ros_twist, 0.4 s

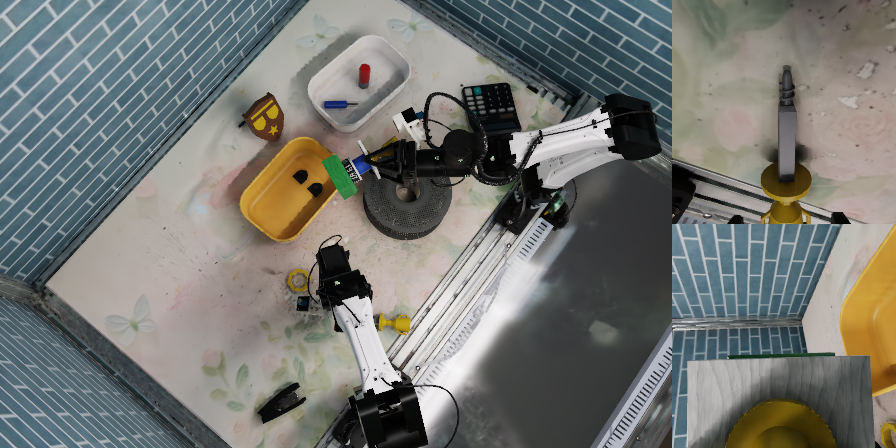R 295 -65 227, 80 57 -18, -10 -17 -98, 69. L 141 173 89, -16 -10 -98, 53 -85 0, 39. Camera 72 344 1417, 17 -21 -96, -79 -62 0

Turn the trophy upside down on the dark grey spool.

right_twist: {linear: {x: 0.001, y: 0.002, z: -0.001}, angular: {x: 0.00, y: -0.01, z: 0.00}}
right_gripper: {position: 0.028}
left_twist: {linear: {x: 0.000, y: 0.000, z: 0.000}, angular: {x: 0.00, y: 0.00, z: 0.00}}
left_gripper: {position: 0.039}
